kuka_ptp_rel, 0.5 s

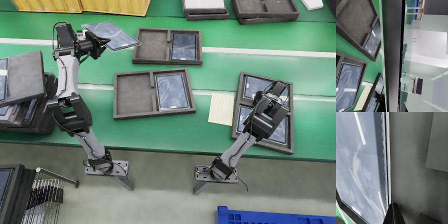R joints -36 113 71 -16 -11 70, 404 -506 27, 53 -14 -84, -81 19 -55, 0. L joints 18 102 101 -31 54 -65, 488 271 328, 71 -63 -33, 28 -18 94, 9. Camera -195 -30 963, 47 2 -88, 6 -100 1

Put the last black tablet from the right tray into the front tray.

R: PTP_REL {A1 -0.34, A2 0.22, A3 -5.15, A4 11.21, A5 -2.65, A6 0.60}
L: GRIP(0.0)
